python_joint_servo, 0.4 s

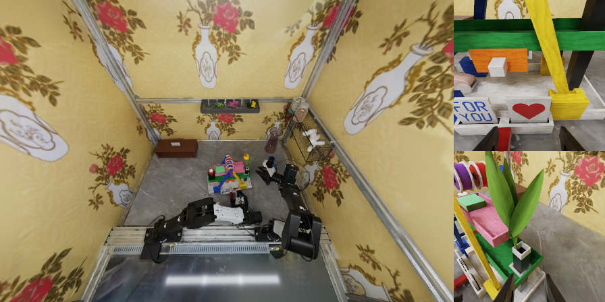R joints -17 68 32 2 -64 -34, 307 -245 196, 62 74 -24, 77 -63 5, 30. L joints -83 140 96 -47 -75 -90, 216 -113 59, 96 12 -25, 13 -99 0, 58. Camera -134 -53 893, 65 0 -76, 0 -100 -1
right.servo_j([-0.304, 1.187, 0.552, 0.033, -1.114, -0.597])
right.gripper.move(0.030)
left.servo_j([-1.447, 2.444, 1.680, -0.812, -1.307, -1.565])
left.gripper.move(0.058)

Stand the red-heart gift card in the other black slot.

left.servo_j([-1.540, 2.218, 1.518, -0.816, -1.210, -1.516])
